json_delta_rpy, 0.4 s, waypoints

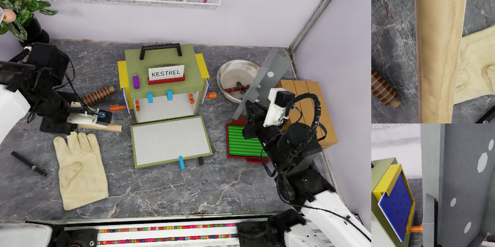R 321 -219 227, 96 22 -18, 19 -96 -19, 6. L 293 258 171, 16 -2 -99, -98 13 -16, 19. Camera 12 22 734, 44 -10 -89, -5 -99 9

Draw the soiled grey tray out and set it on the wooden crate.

{"right": {"position": {"x": -45.3, "y": 20.4, "z": -27.5}, "rotation": {"roll": -23.0, "pitch": 6.5, "yaw": 2.0}, "grip": 0.00}, "left": {"position": {"x": 0.0, "y": -0.5, "z": 0.5}, "rotation": {"roll": 0.1, "pitch": 0.1, "yaw": 0.3}, "grip": 0.05}}
